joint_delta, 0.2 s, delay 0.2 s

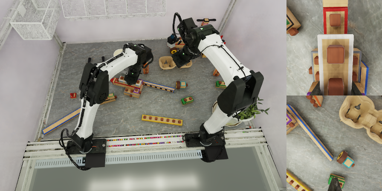R joints 18 95 95 -73 -4 -13, 339 -181 219, 25 17 -95, 52 -85 -1, 0. L joints -40 127 111 -80 -14 -111, 335 68 88, 7 25 -97, 94 -35 -3, 31. Camera -163 7 844, 47 -1 -88, -6 -100 -2

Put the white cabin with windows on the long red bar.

L500540483512512501469
